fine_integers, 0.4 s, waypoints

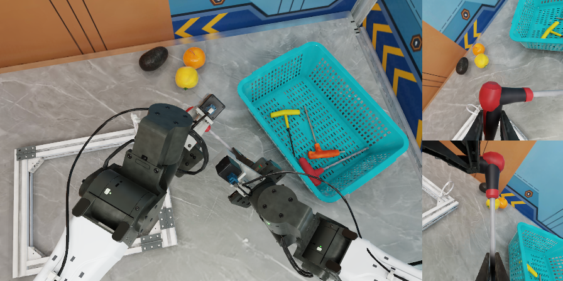R 336 -82 182, 90 27 -33, 41 -79 46, 6. L 394 10 237, 67 -32 -67, -69 -59 -42, 20. Camera 160 7 774, 34 -8 -94, -20 -98 1
33562,-8215,18215,22765,9561,17361,596,39382,952,23663,-24410,13970,-12542,2020

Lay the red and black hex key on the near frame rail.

33668,-8340,18188,22756,9521,17332,0,39282,952,23484,-24409,13972,-12542,0
